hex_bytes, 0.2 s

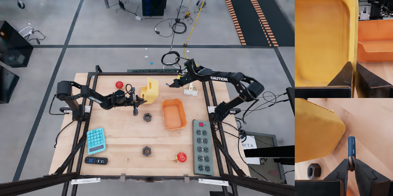R 157 814 455, -77 64 -4, 53 67 52, 9. L -24 812 342, 95 28 17, 15 7 -99, 2. Camera 924, -1 91 41, 100 1 0

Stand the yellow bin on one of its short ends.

7EE7B77FA82A86864CFFF76D7F285383080F7D0FFF
